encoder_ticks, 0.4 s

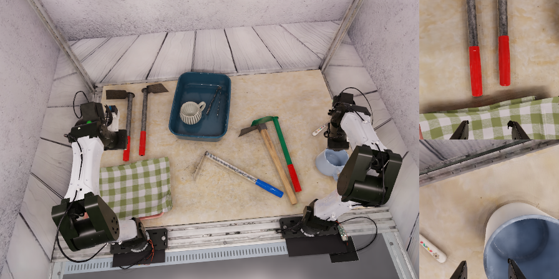R joints -19 92 67 -57 19 85, 271 -457 103, 1 -34 -94, -97 24 -10, 37. L joints 10 81 70 -55 6 12, 326 350 168, 40 -3 -91, -6 -100 1, 44. Camera -127 45 960, 48 -2 -88, -8 -100 -2
1834,3095,2805,1394,2268,3011,37,2162,2974,2840,1425,2111,2188,44

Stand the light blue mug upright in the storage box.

1814,3121,2752,1490,2264,2971,36,2162,2974,2840,1425,2111,2188,44
